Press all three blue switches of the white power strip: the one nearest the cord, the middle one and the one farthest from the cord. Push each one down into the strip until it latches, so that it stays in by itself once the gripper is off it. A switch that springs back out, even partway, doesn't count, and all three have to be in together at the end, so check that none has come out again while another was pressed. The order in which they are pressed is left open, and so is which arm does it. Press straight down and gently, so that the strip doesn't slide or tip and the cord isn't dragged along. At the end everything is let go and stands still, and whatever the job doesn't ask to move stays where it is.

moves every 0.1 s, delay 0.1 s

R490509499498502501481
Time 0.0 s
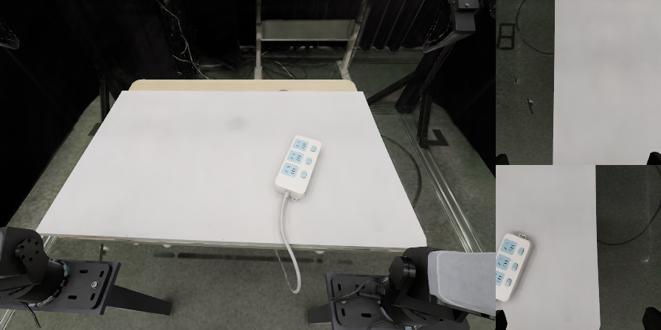C554 R576546328501589546600502495095 L404543334507587549600496493094

R481518499495504501481
R466533498491507502470
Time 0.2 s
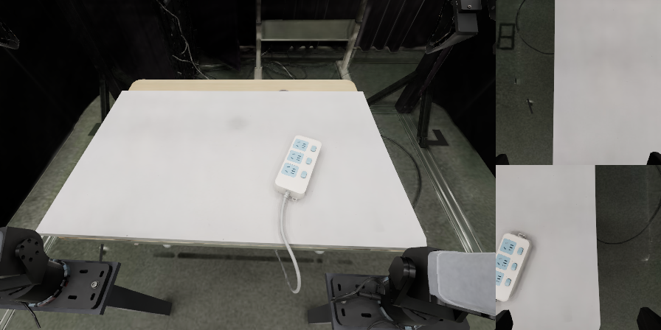C554 R574549327500590543600502495076 L404543334507587549600496493094

R457540497490510502481
R455546497489514502471
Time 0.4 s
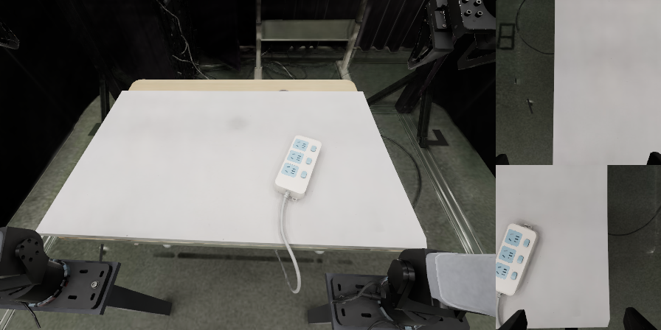C554 R565556327499593536600503495058 L404543334507587549600496493094

R457547498490517502480
R460549500490519502470
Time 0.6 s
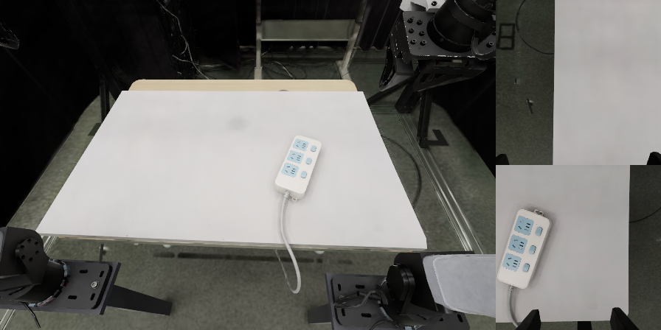C554 R557564325499596529600503492039 L404543334507587549600496493094

R461553502489520502480
R462556503489520502471
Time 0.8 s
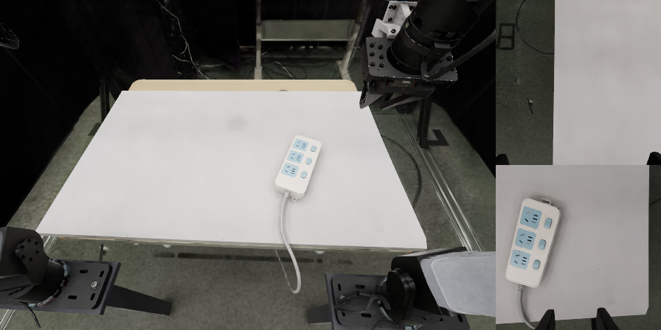C554 R550572324500598521599503485020 L404543334507587549600496493094

R462557503489519502481
R465557502490518502494
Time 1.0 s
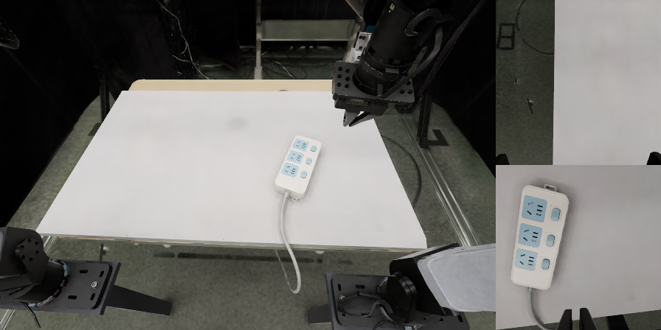C554 R543582323501599514598502478000 L404543334507587549600496493094

R467557502490517502500
R472551501492515503500
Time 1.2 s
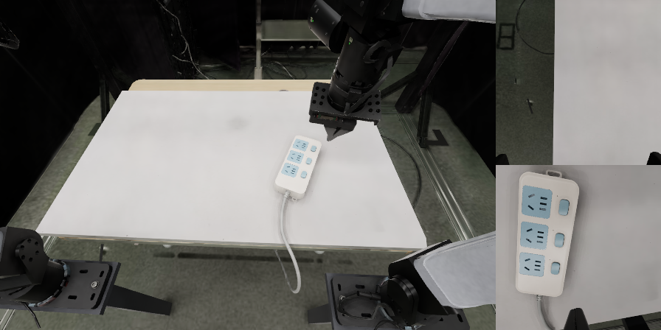C554 R539591323503600507596500471000 L404543334507587549600496493094

R475545501493513503500
R481532500495510503500
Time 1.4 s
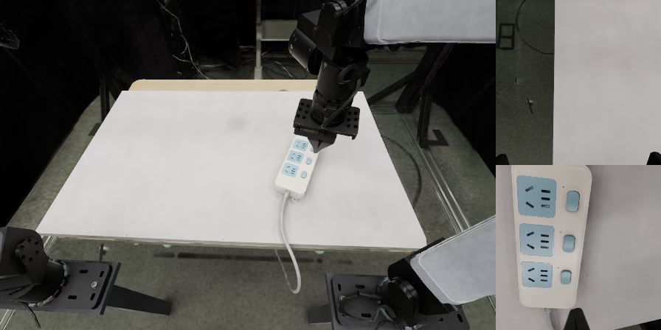C554 R535599323502600502594499465000 L404543334507587549600496493094

R486523500496507503500
R492513498497505502500
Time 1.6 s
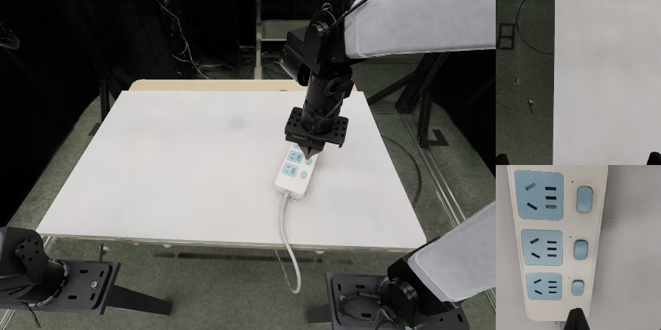C554 R532603324501600501592500462000 L404543334507587549600496493094

R496508496497503501500
R498505495497501500500
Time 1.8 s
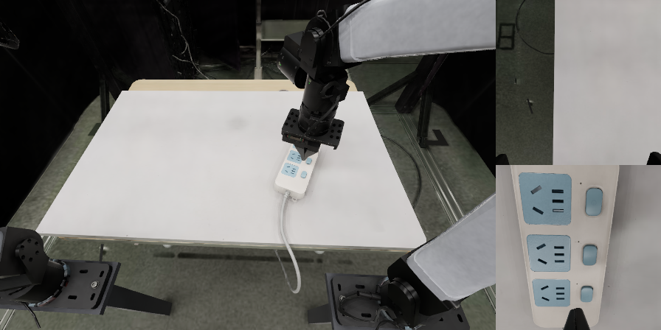C554 R531604324499600501592501460000 L404543334507587549600496493094

R499505494497501499500
R500505493497501499500
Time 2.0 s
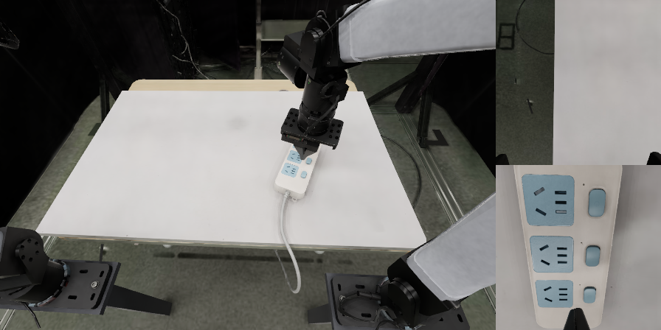C554 R531604324499600502592502460000 L404543334507587549600496493094

R500504493497500499500
R500504493497500499500
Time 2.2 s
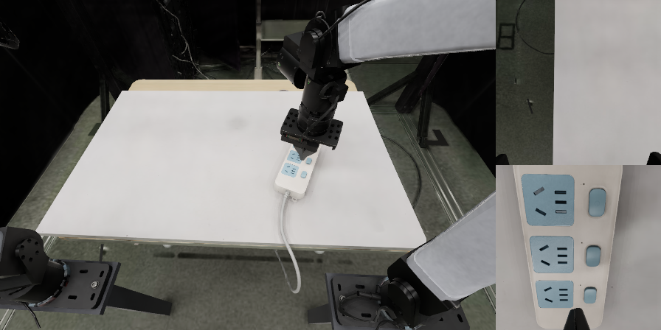C554 R531604324499600501591501459000 L404543334507587549600496493094

R500503495
R500502497
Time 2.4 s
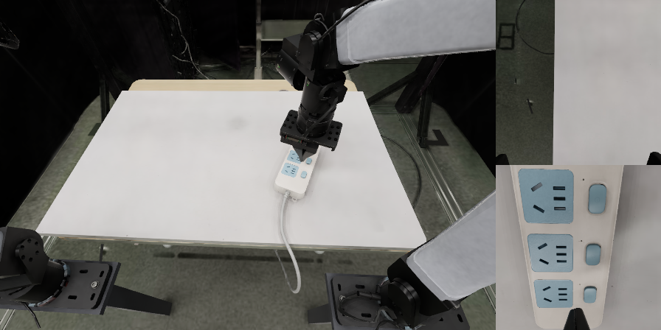C554 R531605324499600500591501460000 L404543334507587549600496493094

R501501498
hold
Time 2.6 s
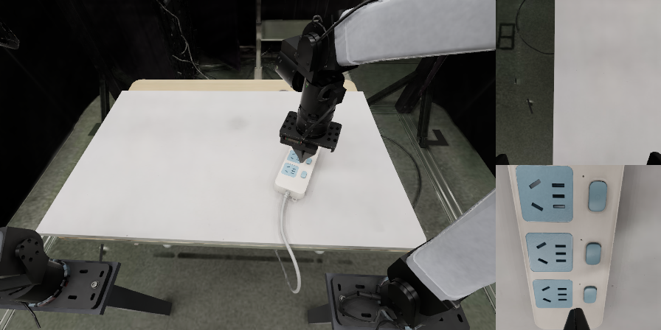C554 R531605323499600500591500459000 L404543334507587549600496493094

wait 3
R503506494
R505514488
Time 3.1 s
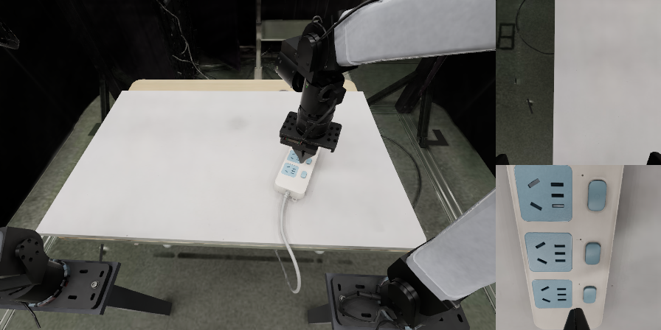C554 R531606323500600499591500459000 L404543334507587549600496493094

R505516489
R501511497503500502500
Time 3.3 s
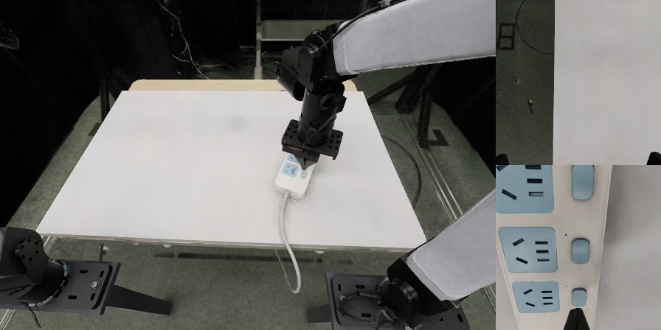C554 R533611318502600494591496460000 L404543334507587549600496493094

R497501507506500503500
R495496509506500503500
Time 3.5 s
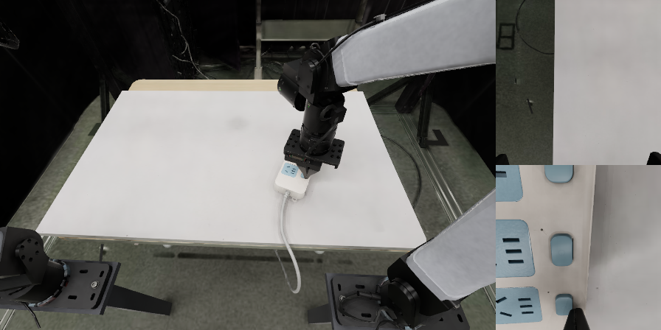C554 R534612317502600494591496460000 L404543334507587549600496493094

R496495508505500502500
R496495508505500502500
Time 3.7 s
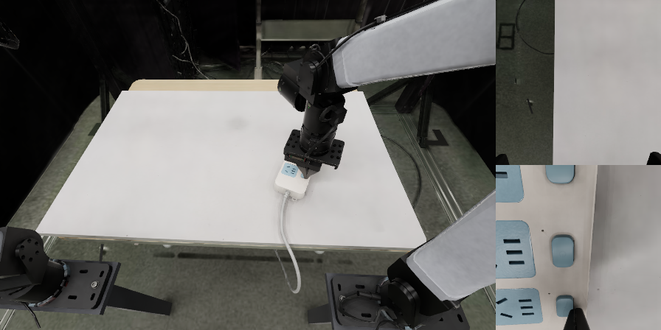C554 R534612317502600494591496460000 L404543334507587549600496493094

R497495507505500502500
R497495508505500502500
R497502506504500502500
